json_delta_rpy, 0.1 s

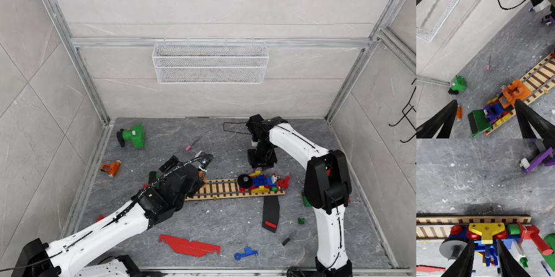R 391 -144 87, 0 0 -100, 7 -100 0, 35. L 304 134 228, 87 -9 -49, -39 -72 -57, 88. Camera -120 65 888, 64 -1 -77, 0 -100 1

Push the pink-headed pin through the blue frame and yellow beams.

{"right": {"position": {"x": 0.5, "y": 0.4, "z": 1.8}, "grip": 0.38}, "left": {"position": {"x": 6.5, "y": 2.4, "z": -4.2}, "rotation": {"roll": -0.5, "pitch": 1.0, "yaw": 0.1}, "grip": 0.94}}
